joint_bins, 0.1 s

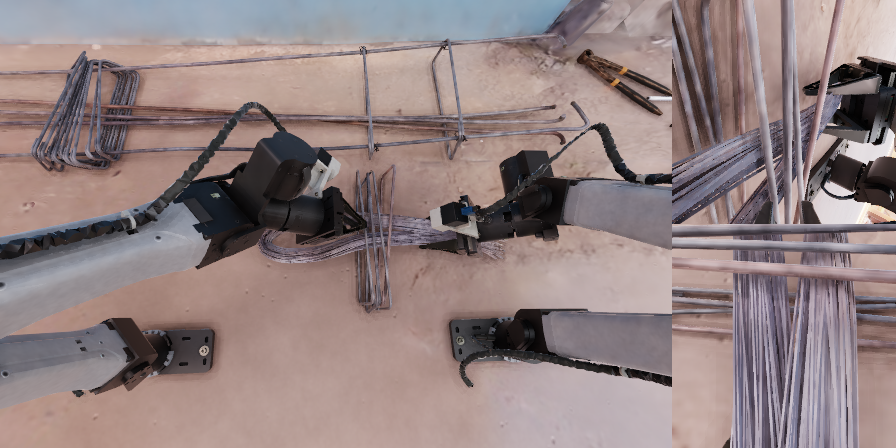R joints -1 90 29 -32 -55 -93, 189 -178 38, 0 82 -58, 100 0 0, 41. L joints -49 91 46 0 32 -63, 193 -44 100, 0 -80 -60, 2 -60 80, 16. Camera 59 8 567, 28 -3 -96, -3 -100 3

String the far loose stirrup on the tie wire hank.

128 128 128 128 128 128 0 131 120 129 116 131 131 44
